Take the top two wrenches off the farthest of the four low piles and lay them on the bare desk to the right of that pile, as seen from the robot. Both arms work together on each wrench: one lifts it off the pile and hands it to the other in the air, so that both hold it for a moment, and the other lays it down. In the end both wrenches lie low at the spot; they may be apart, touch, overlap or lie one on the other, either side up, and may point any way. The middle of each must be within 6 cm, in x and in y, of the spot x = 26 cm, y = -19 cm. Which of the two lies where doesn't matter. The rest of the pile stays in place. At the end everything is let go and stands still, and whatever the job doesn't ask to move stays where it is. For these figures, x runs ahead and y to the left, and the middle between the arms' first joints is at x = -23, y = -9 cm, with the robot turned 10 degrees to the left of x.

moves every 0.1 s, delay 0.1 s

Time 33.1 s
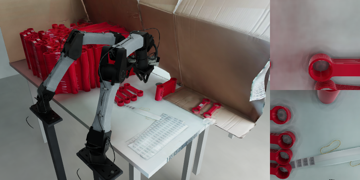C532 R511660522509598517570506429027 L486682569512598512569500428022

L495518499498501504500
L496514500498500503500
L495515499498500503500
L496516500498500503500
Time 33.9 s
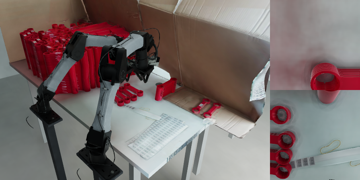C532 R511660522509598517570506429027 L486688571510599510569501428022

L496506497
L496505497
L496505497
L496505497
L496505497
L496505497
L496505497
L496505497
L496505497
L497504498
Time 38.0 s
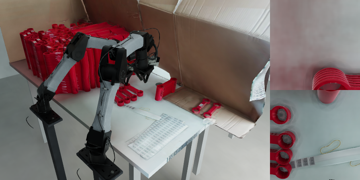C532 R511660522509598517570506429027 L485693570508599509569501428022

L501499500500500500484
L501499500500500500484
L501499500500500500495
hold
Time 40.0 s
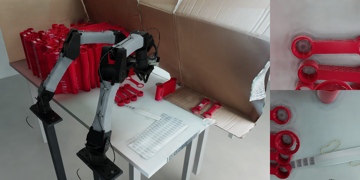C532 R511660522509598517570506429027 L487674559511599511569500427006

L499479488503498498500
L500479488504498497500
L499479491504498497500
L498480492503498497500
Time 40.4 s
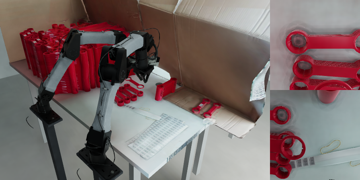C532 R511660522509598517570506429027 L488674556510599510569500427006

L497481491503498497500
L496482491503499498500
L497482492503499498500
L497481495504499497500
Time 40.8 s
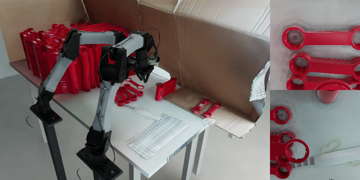C532 R511660522509598517570506429027 L487674554510599510569500428006

L497481497504499497500
L497481498504499497500
L498480498504499497500
L498480498504499497500
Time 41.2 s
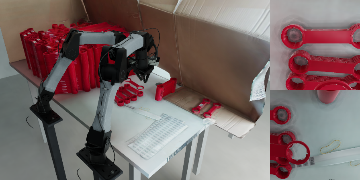C532 R511660522509598517570506429027 L487675554509599509569500428006

L498480498504499497500
L498480498504499497500
L498480498504499497500
L499483498503499497500
L499490499
hold
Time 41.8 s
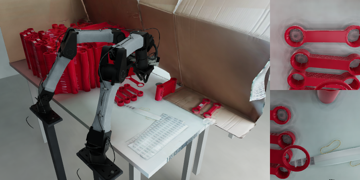C532 R511660522509598517570506429027 L487669553513598513569500428006

L498503500
L499503500
L499503500
L499503500
L499502500
L499502500
L499502500
L499502500
L499502500
L499502500
L499502500
L499502500
L499502500
R499506504501502500500 L500502500
R498512508502503499500
R497513507501503499500
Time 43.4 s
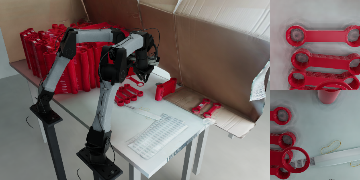C532 R512660524510597520569507428027 L487669553513598513570500428006

R496518501498504500500
R498518500499504500500
R500519499498505500500
R500514497497504500500
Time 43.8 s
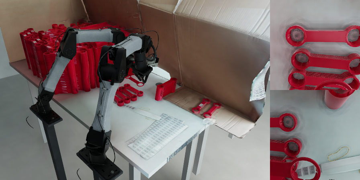C532 R510664526510597520567508427027 L487669553513598513570500428006

R501512498498504499500
R502515498498503499500
R502517497498504499500
R501515496497503499500
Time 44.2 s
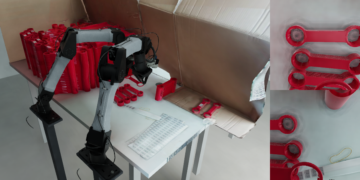C532 R510665527511597521566509425027 L487669553513598513570500428006

R501513496497502499500
R502513497
R502513497
R502512496
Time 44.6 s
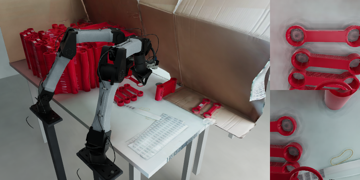C532 R510667527511597521565509424027 L487669553513598513570500428006

R501511495
R501511495
R501510495
R502509496
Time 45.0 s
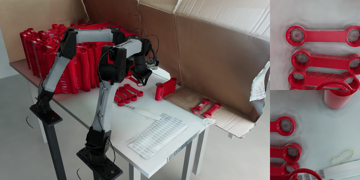C532 R510667527511597521565509424027 L487669553513598513570500428006

R502509496
R502509496
R501509496
R502509496
R502509496
R502509496
R501509496
R502509496
R501507496
R501507497
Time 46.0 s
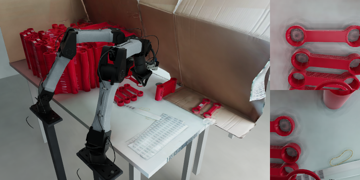C532 R510668527511597520565508424027 L487669553513598513570500428006

R501506497
R501506497
R501506497
R501506497
R501506497
R501506497
R500504498
R500502499
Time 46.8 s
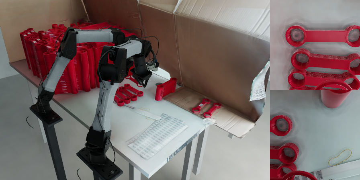C532 R511669526512598518564507424027 L487669553513598513570500428006

hold
hold
R500500500501500500479
R500500500501500500479
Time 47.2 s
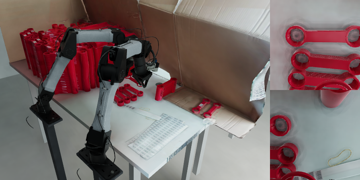C532 R511670526512598518564507424014 L487669553513598513570500428006

R500499499500500500492
R501498499
R502498499
R502497499
R501497499
R502498499
R502497499
R502497499
R502497499
R502497499
R502497499
R502497499
R502497499
R501497499
R501498500
R501497500
R501498500
R501498500
R501497500
R501498500
R501498500
R501497500
R501497500
R501497500
R501497500
R501497500
R501497500
R501497501
R501497501
R500497501 L499500500500500500516
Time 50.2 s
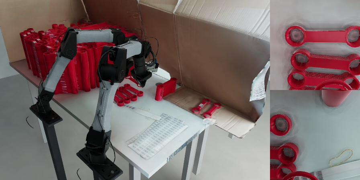C532 R510670526511598518565507424007 L487670553513598513570500428006

R500498501 L499500500500500500516
R500498502 L499500500500500500509
R500498502
R500498502
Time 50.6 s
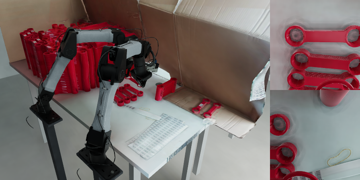C532 R510670525512598517565505424007 L487670553513598513570500428021

R499498502
R499501502
R499505503
R501510499
R501515495500500502500
R510514484496497506500
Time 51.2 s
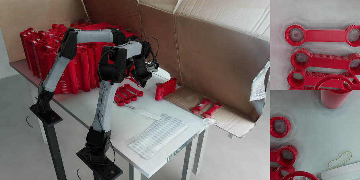C532 R511672526512598518565506424007 L487670553512598512570500428021

R522508476493494509500
R520505481495494509500
R525504490499492507500 L499501507
R525504490500490506500 L498504515
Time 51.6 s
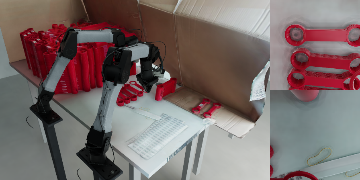C532 R519674517506599509565503424007 L487670553512598512570501428021

R526504490500489506500 L498506519
R533506487501490505500 L498511523499501501500
R535507489502490504500 L500517523
R536507489503489503500 L502522523
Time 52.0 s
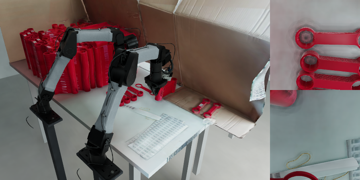C532 R530676512502600507569503428007 L484671559511599513570501429021

R526506493503490502500 L504521518
R526508494504490502500 L503525515498502502500
R529509495505490501500 L503529514497502502500
R535512493505490501500 L503533516497501502500
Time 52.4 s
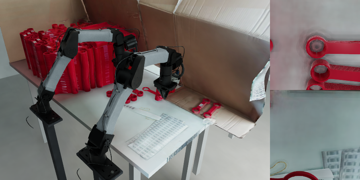C532 R540678508501600507574504432007 L484674564511598514570502428021

R528510495505492500500 L502529513497501502500
R528512499506491499500 L501529510497501502500
R530514501508490498500 L503531508497502502500
R530515502508490499500 L502533507497502502500
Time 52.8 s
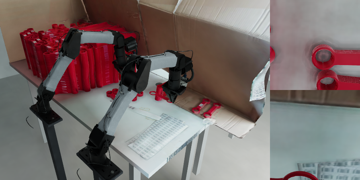C532 R550681505504599511577504437007 L484679568511598513570502428021

R527520500507491500500 L502534506496501503500
R523520504507491499500 L501531504496501503500
R518519507507492499500 L503528504497501502500
R510513507506493501500 L503522503497501501500
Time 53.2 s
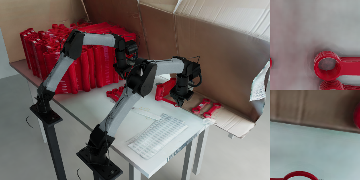C532 R559687503506599514581504441007 L484684569510599512569502428021

R507512507505495502500 L502521502497500502500
R507512508504496501500 L502521502497500502500
R506512508504497501500 L502521502497500502500
R506511508504498501500 L502519503497500502500
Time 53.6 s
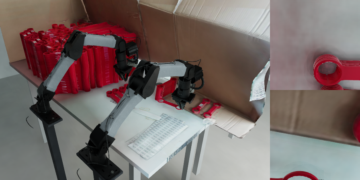C532 R561691504504599515583505444007 L484686569509599511569502428021

R506509507504498501500 L503517503
R506509507504498501500 L503516503
R505509507504498501500 L504513503
R505510507504499501500 L504511503
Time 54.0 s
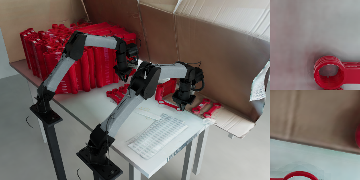C532 R562694504504599514583505444007 L484688569508599511569502428021

R504507506504499501500 L504511503
R504504506504499501500 L504511503
R503502506504499501500 L504511503
R503502506504499501500 L504511503
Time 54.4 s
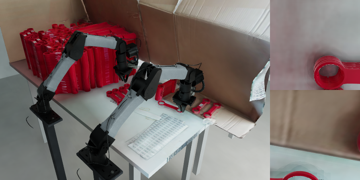C532 R562695505504599515583505444007 L484688569508599510569502428021

R502503505504499501500 L503509503
R502503505504499501500 L503504502
R501503504504499501500 L503500501
R501503504503499502500 L503499501
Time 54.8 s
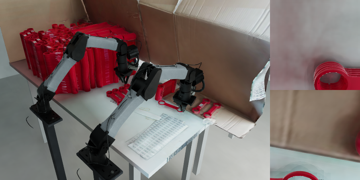C532 R563695505505599515583505444007 L484691570507599509569502428021

R500503503503499502500 L502499501
R500503504503499502500 L502499501
R500503503503499502500 L502499501
R500503503503499502500 L502499501
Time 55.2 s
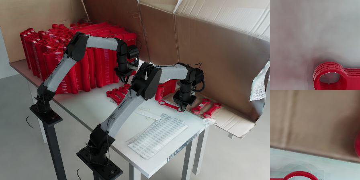C532 R563695505505599515583505444007 L485690570507599509569501428021

R500503504503499502500 L502499501
R500503503503499502500
R500503503503499502500
R500503503503499502500
R500503503503499502500
R500503503503499502500
R500503503503499502500
R501502503
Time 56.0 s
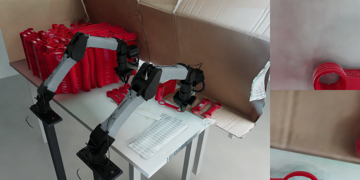C532 R562696505503599516583507444007 L485690570507599509569501428021

R501500503
R501499503
R501499502
hold
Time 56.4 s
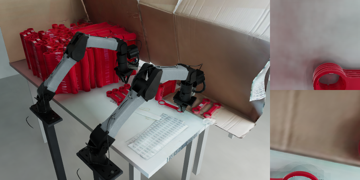C532 R562696506502598517583508444007 L485690570508599509569501428021

hold
hold
R501500501501499499520
R501500501501499499520
R500500500500500500511
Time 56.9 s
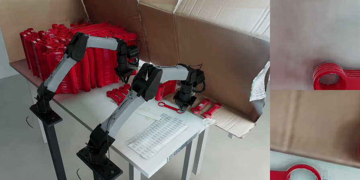C532 R563696506503598518583507445026 L485690570508599509569501428021

R498500499
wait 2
R500488500501500498500
R502476501503500496500
R503461502505500493500 L500503500
R505447503507500491500 L500505500
R504447503507500491500 L499505499
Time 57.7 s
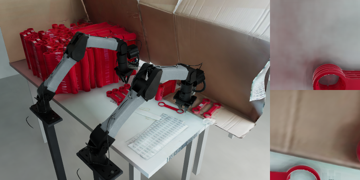C532 R563692507505598520583507445026 L486690571509599510569501428021

R500445502508500493500 L497507498
R496449500507500497500 L496509498
R494454499507499498500 L496509497
R493455500506500497500 L494510496
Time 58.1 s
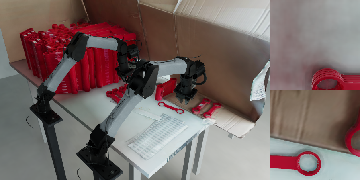C532 R563683507507597524584508446026 L487690571510599510569501428021

R491458500504500497500 L493511496
R490460500503500497500 L493511496
R491463501503500496500 L493510496
R492468502503500496500 L493510496
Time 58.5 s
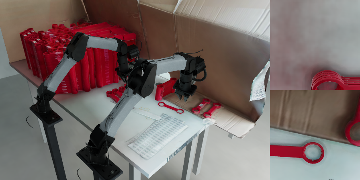C532 R561677506506597525584509446026 L487691571510599510569501428021

R492470501502501497500 L493510496
R491472501502501497500 L493509496
R490472502502501497500 L493510496499500502500
R489471502502501497500 L493509496
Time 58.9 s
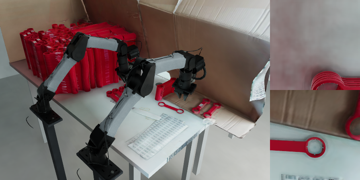C532 R560675505505597524583509445026 L487692571511599511569500428021

R488472502501500497500 L492508495498500503500
R490474503502500496500 L493504496
R493476504502500496500 L494503496
R494477503502501496500 L494503496
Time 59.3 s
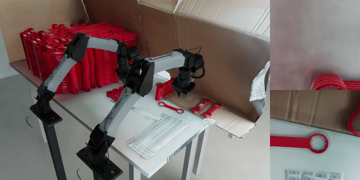C532 R558673505505597524583509446026 L486693571510599510569501428021

R495479503502501496500 L494503496
R495479503502500496500 L494504496
R495479503502500496500 L494503496
R495479503502500496500 L494503496
R494479503502500496500 L494503496
R495479503502500496500 L494503496
R495479502502500496500 L494503496
R495479503502500496500 L495503497
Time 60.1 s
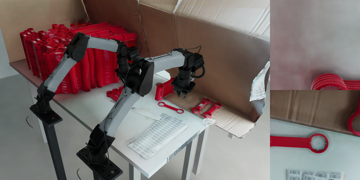C532 R558673505505597524583509445026 L486694571509599510569501428021

R495479503502500496500 L497501498
R495479503502500496500
R495479503502500496500
R495479503502500496500
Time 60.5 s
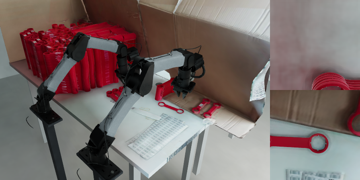C532 R558672505505597524583509446026 L485694571509599510569501428021

R495482502501500497500
R497490500
R499498499 L500498500
R500502499 L500498500
